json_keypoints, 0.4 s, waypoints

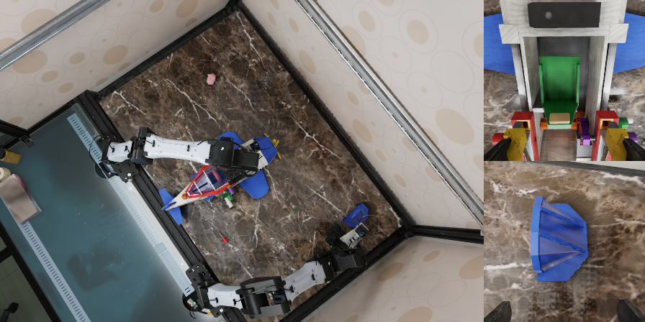R 534 -439 66, 70 10 -71, 14 -99 1, 80. L 325 -1 161, 2 -2 -100, -9 -100 2, 82. Camera 262 -157 1346, 9 12 -99, 81 -59 0
{"right": {"points": [450.5, -451.1, 150.8, 527.0, -389.6, 65.4, 541.4, -489.0, 65.9]}, "left": {"points": [323.0, 1.1, 281.0, 320.5, -52.0, 161.9, 329.7, 49.8, 160.1]}}

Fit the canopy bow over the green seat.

{"right": {"points": [450.4, -451.1, 150.8, 526.9, -389.4, 65.4, 541.4, -489.3, 65.9]}, "left": {"points": [319.4, 3.9, 289.5, 320.8, -29.7, 170.3, 326.2, 31.2, 168.9]}}
